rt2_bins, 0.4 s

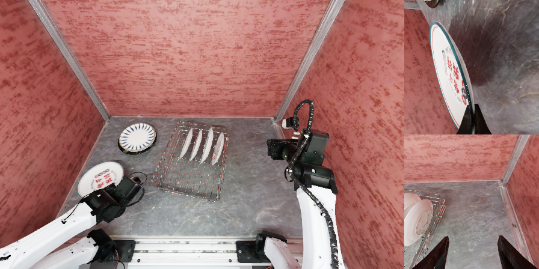R 326 -354 295, 85 -1 -53, -1 -100 0, 59. L 198 324 100, 52 56 -64, -48 -43 -76, 6. Camera -53 -61 799, 63 -1 -77, 0 -100 1

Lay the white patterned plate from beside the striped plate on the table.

0 128 128 128 128 128 128 91 129 127 91 126 125 126 255
